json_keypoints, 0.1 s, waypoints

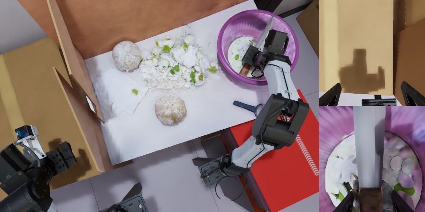R 358 -516 59, 37 -25 -89, -74 -66 -12, 59. L 276 279 295, 44 -1 -90, 0 -100 1, 95. Camera 151 -2 999, 18 -8 -98, -40 -92 0
{"right": {"points": [313.0, -486.5, 165.9, 386.8, -490.5, 63.4, 328.2, -542.4, 53.6]}, "left": {"points": [222.6, 279.6, 403.2, 275.5, 221.7, 295.8, 275.7, 336.2, 295.2]}}

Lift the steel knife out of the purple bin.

{"right": {"points": [313.0, -487.0, 165.8, 365.9, -509.5, 59.9, 351.1, -522.8, 57.3]}}
